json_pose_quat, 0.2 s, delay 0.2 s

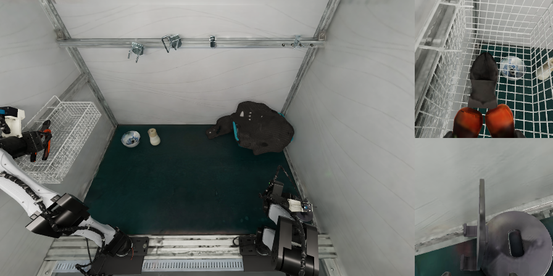R 158 -489 58, 12 -88 -46, -90 9 -42, 41. L 278 531 421, 84 6 -54, 10 -99 5, 45. Camera -129 -54 883, 65 -1 -76, -1 -100 0
{"right": {"position": [0.158, -0.489, 0.058], "rotation": [0.237, 0.490, -0.699, 0.464], "gripper": 0.041}, "left": {"position": [0.278, 0.531, 0.421], "rotation": [0.004, -0.876, -0.056, -0.479], "gripper": 0.045}}

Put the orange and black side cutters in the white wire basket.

{"right": {"position": [0.159, -0.500, 0.053], "rotation": [0.238, 0.488, -0.700, 0.464]}, "left": {"position": [0.275, 0.531, 0.361], "rotation": [0.012, -0.927, -0.061, -0.370], "gripper": 0.000}}
